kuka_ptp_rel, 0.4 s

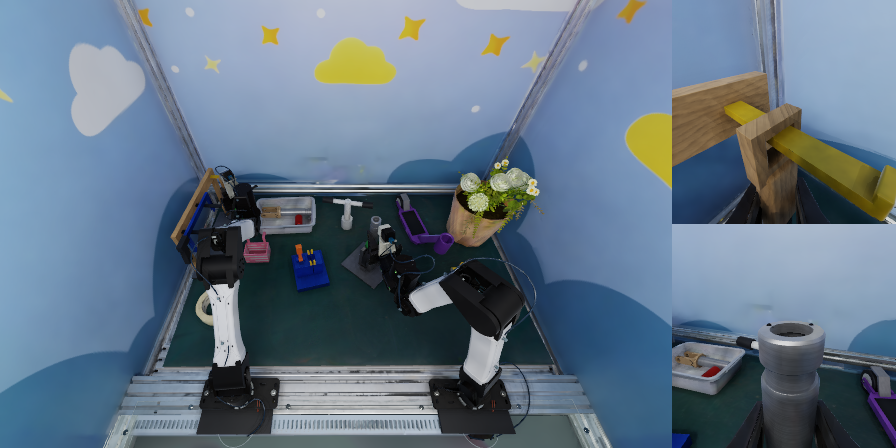R joints 37 107 37 75 20 -3, 410 -71 184, 95 28 9, 28 -96 2, 31. L joints 4 136 93 38 -38 -3, 625 457 174, 73 68 -5, 68 -73 0, 24. Camera -142 54 870, 65 0 -76, 0 -100 0

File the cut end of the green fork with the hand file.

R: GRIP(24.0)
L: PTP_REL {A1 0.01, A2 -1.05, A3 -0.29, A4 -0.29, A5 0.98, A6 0.74}
L: GRIP(0.0)
